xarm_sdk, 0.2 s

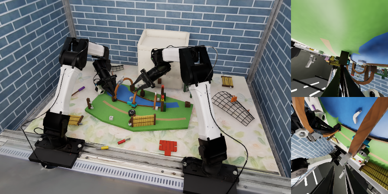R 312 55 136, -39 76 -52, -27 -63 -72, 24. L 334 177 64, -47 -58 -67, 86 -45 -22, 8. Camera -467 -153 704, 77 15 -62, 20 -98 0
right.set_servo_cartesian([311.6, 55.4, 135.5, -125.8, 27.0, 8.8])
right.set_gripper_position(222)
left.set_servo_cartesian([334.1, 176.8, 63.6, -161.4, 45.4, 75.8])
left.set_gripper_position(77)

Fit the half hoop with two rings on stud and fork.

right.set_servo_cartesian([311.6, 55.4, 135.7, -125.7, 27.0, 8.8])
right.set_gripper_position(224)
left.set_servo_cartesian([334.1, 176.8, 63.6, -161.3, 45.4, 75.8])
left.set_gripper_position(0)
